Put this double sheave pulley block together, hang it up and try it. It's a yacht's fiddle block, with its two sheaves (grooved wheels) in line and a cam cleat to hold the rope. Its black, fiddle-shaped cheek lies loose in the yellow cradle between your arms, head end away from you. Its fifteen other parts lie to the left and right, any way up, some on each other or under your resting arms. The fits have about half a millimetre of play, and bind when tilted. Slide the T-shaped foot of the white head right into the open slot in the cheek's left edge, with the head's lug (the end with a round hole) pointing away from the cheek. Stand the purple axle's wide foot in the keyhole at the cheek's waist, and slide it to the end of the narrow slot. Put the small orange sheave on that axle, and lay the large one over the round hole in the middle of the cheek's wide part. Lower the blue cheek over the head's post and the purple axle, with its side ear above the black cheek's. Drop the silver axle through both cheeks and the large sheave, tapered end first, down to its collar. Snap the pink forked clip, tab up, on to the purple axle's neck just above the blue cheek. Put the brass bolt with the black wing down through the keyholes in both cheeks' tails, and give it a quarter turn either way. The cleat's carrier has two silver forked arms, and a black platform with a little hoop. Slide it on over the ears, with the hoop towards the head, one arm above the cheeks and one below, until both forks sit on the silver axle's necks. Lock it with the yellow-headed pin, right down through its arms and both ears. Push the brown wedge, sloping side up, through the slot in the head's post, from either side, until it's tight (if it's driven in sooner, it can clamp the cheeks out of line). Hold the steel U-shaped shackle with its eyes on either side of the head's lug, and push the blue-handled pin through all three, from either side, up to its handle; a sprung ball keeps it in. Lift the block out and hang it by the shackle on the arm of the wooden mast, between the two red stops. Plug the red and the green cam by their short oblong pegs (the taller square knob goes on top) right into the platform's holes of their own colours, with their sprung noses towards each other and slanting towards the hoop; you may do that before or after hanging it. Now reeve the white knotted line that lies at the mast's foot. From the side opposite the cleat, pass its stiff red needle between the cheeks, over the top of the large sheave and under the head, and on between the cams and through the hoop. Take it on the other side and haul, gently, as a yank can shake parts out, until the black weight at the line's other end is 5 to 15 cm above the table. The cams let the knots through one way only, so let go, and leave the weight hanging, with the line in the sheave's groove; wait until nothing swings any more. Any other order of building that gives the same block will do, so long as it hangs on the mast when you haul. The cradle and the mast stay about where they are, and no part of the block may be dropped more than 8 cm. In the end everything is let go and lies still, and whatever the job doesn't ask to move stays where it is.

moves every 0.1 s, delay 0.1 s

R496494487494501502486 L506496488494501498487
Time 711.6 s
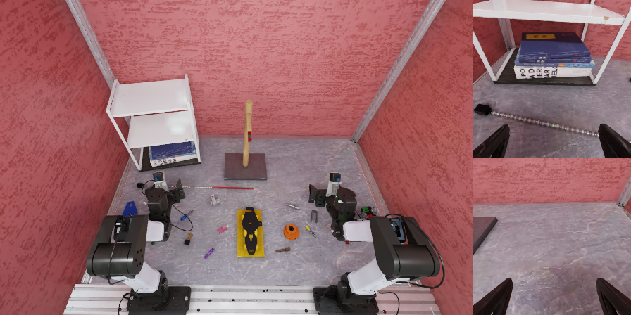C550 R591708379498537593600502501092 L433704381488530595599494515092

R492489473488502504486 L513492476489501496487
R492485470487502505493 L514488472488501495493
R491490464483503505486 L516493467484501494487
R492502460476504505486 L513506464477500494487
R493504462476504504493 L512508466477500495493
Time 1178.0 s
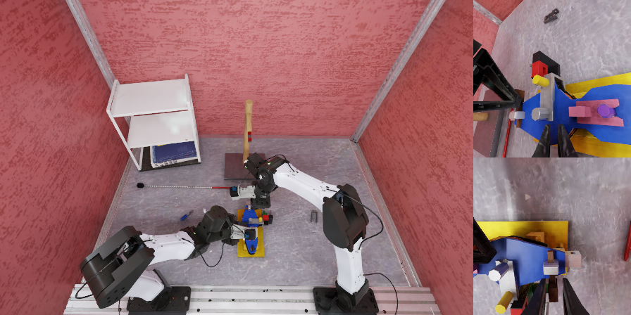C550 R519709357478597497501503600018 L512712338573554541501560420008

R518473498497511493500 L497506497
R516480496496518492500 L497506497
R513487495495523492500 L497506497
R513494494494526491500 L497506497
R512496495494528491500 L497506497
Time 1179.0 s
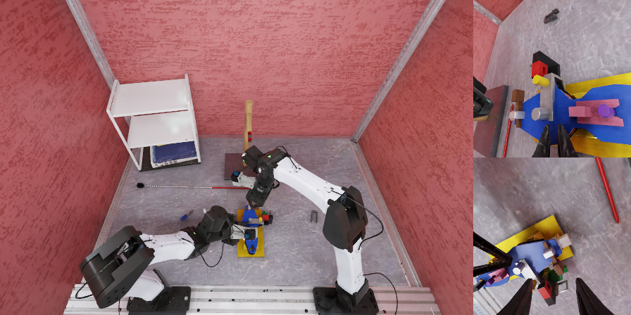C550 R520700357483599499549509587052 L512712338573554541501560420008

R508506498495530490500 L497506497
R509507497495531490500 L497506497
R510506498495531490500 L497506497
R510505499496531490500 L497506497
R509505499496531490500 L497506497
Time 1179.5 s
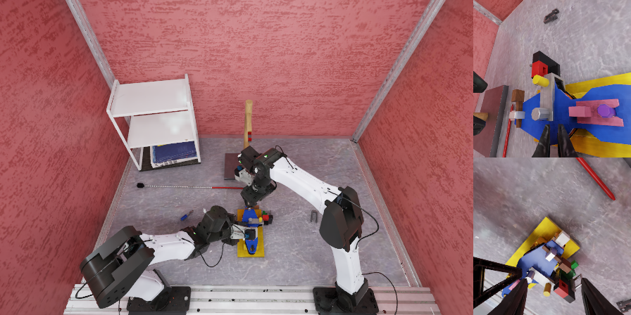C550 R518700356486599499576511563058 L512712338573554541501560420008

R510506499497530490500 L497506497
R510506499497530490500 L497506497
R510506499497530490500 L497506497
R510505500498531490500 L497506497
R510505500498531490500 L497506497
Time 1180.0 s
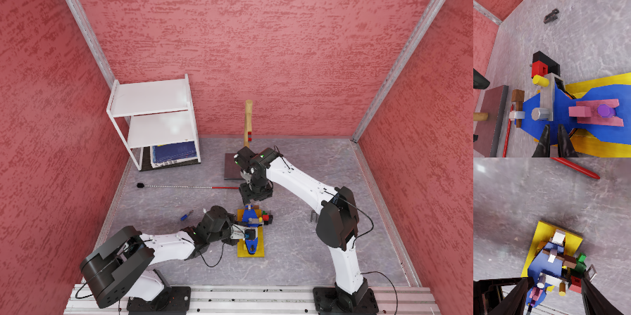C550 R517700356490600500595509529058 L512712338573554541501560420008

R510505499499531490500 L497506497
R511506500499522490500 L497506497
R512506500499514491500 L497506497
R513506501499507492500 L497506497
R514506501499504492500 L497506497
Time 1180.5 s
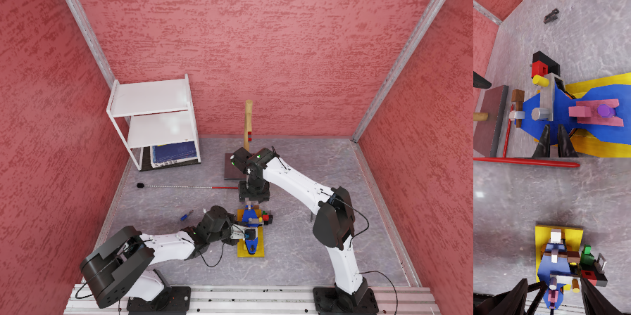C550 R516700356493600501600507505058 L512712338573554541501560420008

R513506501500502492500 L497506497
R513506501500502492500 L497506497
R511505501500501493500 L497506497
R508503500500500496500 L497506497
R505501500 L497506497
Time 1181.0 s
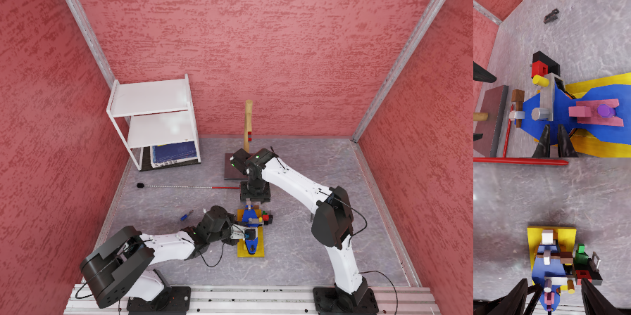C550 R518701356498600500600502502058 L512712338573554541501560420008

R503499500 L497506497
L497506497
L497506497
L497506497
L497506497
R500505499 L497506497
R501510499499500500500 L497506497
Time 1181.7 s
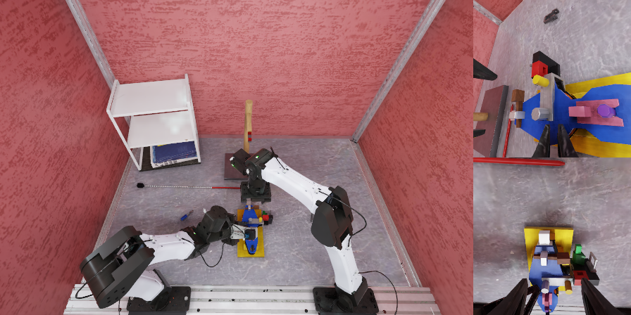C550 R519701356500600500600500502058 L512712338573554541501560420008

R500513500 L497506497
R497512503 L497506497
R496508503 L497506497
R495507504502499502500 L497506497
R495507504 L497506497
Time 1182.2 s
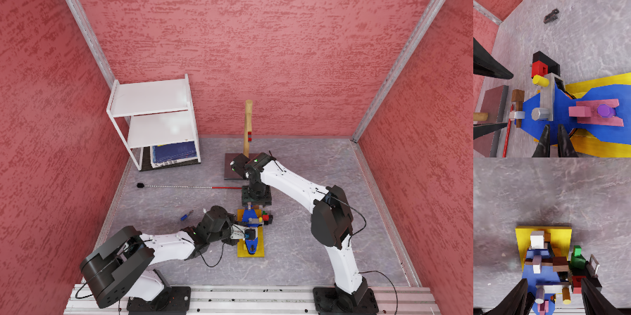C550 R521706354502600498600498502058 L512712338573554541501560420008

R496508504 L497506497
R497510504 L497506497
R497510504 L497506497
R496509504 L497506497
R496507504 L497506497
